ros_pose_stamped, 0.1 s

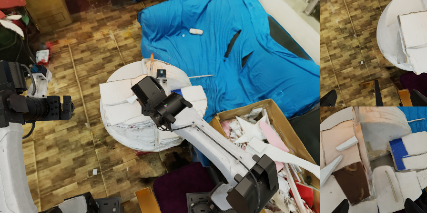R 333 -41 394, 58 0 -82, -9 -99 -7, 72. L 283 274 488, 45 -1 -89, -1 -100 1, 95. Camera -10 -32 1044, 45 -1 -89, -5 -100 -1
right_pose: {position: {x: 0.3326, y: -0.0407, z: 0.3940}, orientation: {x: -0.951, y: 0.053, z: -0.303, w: 0.018}}
right_gripper: {position: 0.0715}
left_pose: {position: {x: 0.2830, y: 0.2739, z: 0.4884}, orientation: {x: 0.973, y: -0.005, z: 0.232, w: 0.006}}
left_gripper: {position: 0.0946}

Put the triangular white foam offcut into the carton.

right_pose: {position: {x: 0.3530, y: 0.0205, z: 0.4058}, orientation: {x: -0.946, y: 0.087, z: -0.312, w: 0.022}}
right_gripper: {position: 0.0716}
left_pose: {position: {x: 0.2830, y: 0.2739, z: 0.4885}, orientation: {x: 0.973, y: -0.004, z: 0.232, w: 0.006}}
